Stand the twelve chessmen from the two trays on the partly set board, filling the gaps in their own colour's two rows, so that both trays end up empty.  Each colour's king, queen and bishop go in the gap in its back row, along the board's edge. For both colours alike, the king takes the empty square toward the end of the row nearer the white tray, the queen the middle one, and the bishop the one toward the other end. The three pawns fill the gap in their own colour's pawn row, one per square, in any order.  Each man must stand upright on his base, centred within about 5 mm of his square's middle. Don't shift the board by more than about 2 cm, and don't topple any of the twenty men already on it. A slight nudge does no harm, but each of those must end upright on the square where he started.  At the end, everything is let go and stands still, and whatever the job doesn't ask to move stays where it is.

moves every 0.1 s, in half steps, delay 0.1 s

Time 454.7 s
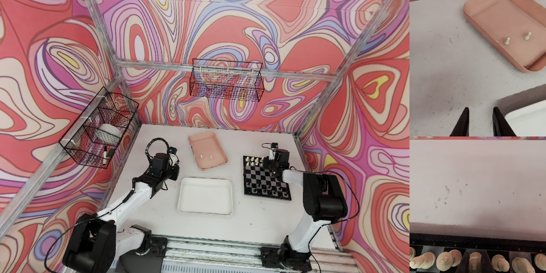C549 R599708389507563577600498492012 L468687365524565572595500469022

hold
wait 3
R500500500500500500514
R500500500500500500508
hold
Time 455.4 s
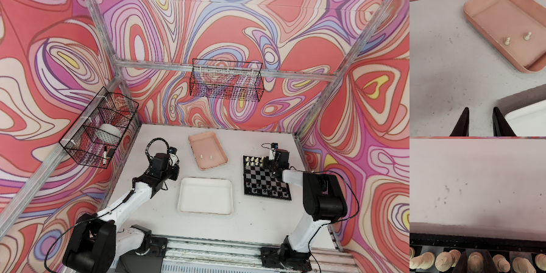C549 R599708389507563577600498492020 L468687365524565572595500469022

hold
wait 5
R500486500
R500472500
R500454500
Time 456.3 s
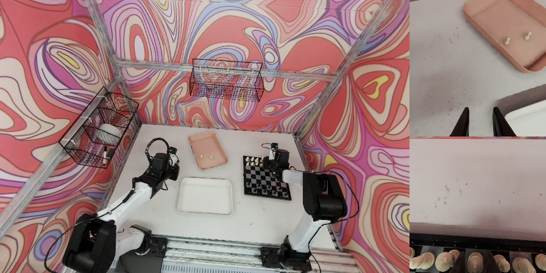C549 R599708389507563577600498492020 L468687365524565572595500469022

R500434500
R489402507502498500500
R477378512504496500500
R449396513498490500500
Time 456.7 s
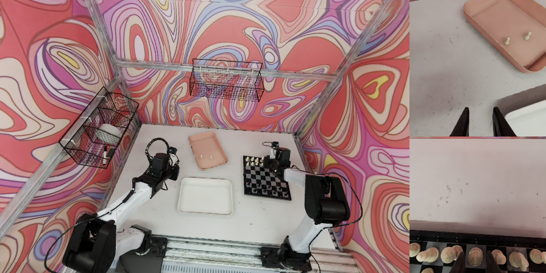C549 R599703389507565576600498492020 L468687365524565572595500469022

R424428507492484501500
R410460500486482499500
R405480495484482499500
R409484498486484499500
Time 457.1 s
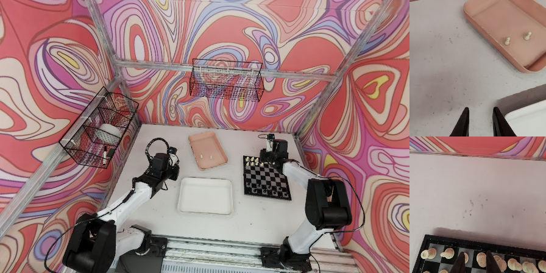C549 R588693391500566575600498501020 L468687365524565572595500469022

R410490502486484499500
R438496502488490499500
R440500502486492499500
R434500502486490497500
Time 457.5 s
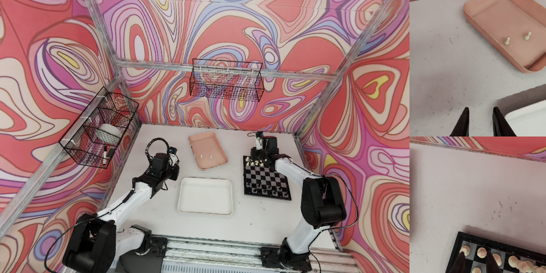C549 R574692392493570571599498512020 L468687365524565572595500469022

R416496506486486497500
R432494502490490499500
R436496498488490497500
R434498500488490497500
